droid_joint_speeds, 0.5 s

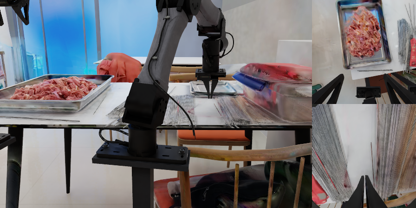R joints -21 122 100 -62 1 -21, 405 -385 52, 8 -3 -100, -2 -100 3, 5. L joints 12 77 100 -85 7 11, 278 268 305, 47 -2 -88, -2 -100 1, 92. Camera -524 -353 262, 95 17 -26, 18 -98 0

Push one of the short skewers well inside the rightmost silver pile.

[-0.12, 0.22, 0.19, 0.01, 0.00, -0.15, 0.99, 0.00, 0.00, 0.00, 0.00, 0.00, 0.00, 0.00]
